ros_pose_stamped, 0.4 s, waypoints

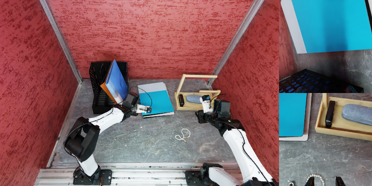R 308 -299 196, 67 12 -73, 16 -99 -1, 27. L 405 73 126, 65 -28 -71, -71 12 -70, 53. Camera -110 66 895, 63 -1 -78, 0 -100 2
right_pose: {position: {x: 0.3081, y: -0.2985, z: 0.1955}, orientation: {x: -0.927, y: -0.075, z: -0.367, w: 0.035}}
right_gripper: {position: 0.0268}
left_pose: {position: {x: 0.4046, y: 0.0729, z: 0.1261}, orientation: {x: -0.571, y: 0.726, z: -0.336, w: 0.184}}
left_gripper: {position: 0.0533}

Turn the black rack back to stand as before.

right_pose: {position: {x: 0.3081, y: -0.2985, z: 0.1956}, orientation: {x: -0.926, y: -0.076, z: -0.367, w: 0.035}}
right_gripper: {position: 0.0264}
left_pose: {position: {x: 0.4057, y: 0.0891, z: 0.1321}, orientation: {x: -0.721, y: 0.583, z: -0.317, w: 0.199}}
left_gripper: {position: 0.0418}
